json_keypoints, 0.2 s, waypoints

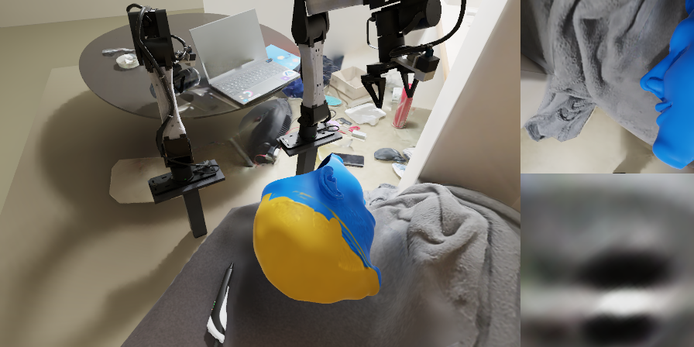R -365 -134 407, -5 17 -98, 97 25 -1, 71. L 268 269 597, 47 0 -88, -2 -100 -2, 92. Camera 709 -318 1007, -62 31 -72, 45 89 0
{"right": {"points": [-358.7, -153.8, 524.7, -409.2, -145.3, 407.0, -321.1, -122.4, 406.0]}, "left": {"points": [212.3, 268.9, 703.5, 266.9, 213.5, 596.3, 269.6, 325.3, 598.3]}}

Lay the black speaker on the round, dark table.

{"right": {"points": [-355.5, -153.7, 502.8, -383.8, -141.1, 384.2, -334.9, -128.5, 384.6]}, "left": {"points": [212.3, 268.9, 703.5, 266.9, 213.5, 596.4, 269.6, 325.3, 598.3]}}
